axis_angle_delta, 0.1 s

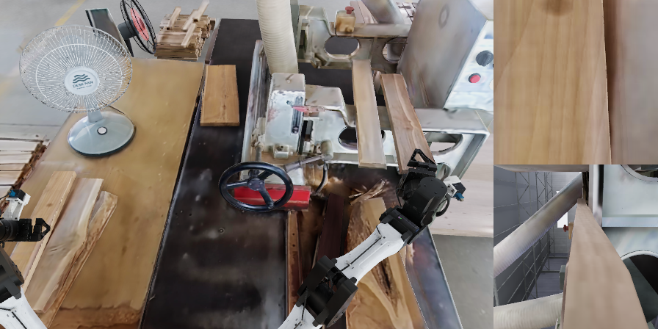R 546 -634 317, 99 -16 2, 2 0 -100, 71. L 403 478 85, 57 -4 -82, 2 -100 6, 94. Camera -157 -225 1019, 68 5 -73, 7 -100 0

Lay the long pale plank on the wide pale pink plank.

right position: 0.5 0.4 -0.5; rotation: 0.67 0.74 -0.01 0.8; gripper: 7.1
left position: 1.0 0.3 5.4; rotation: 0.59 -0.80 0.09 5.1; gripper: 9.5
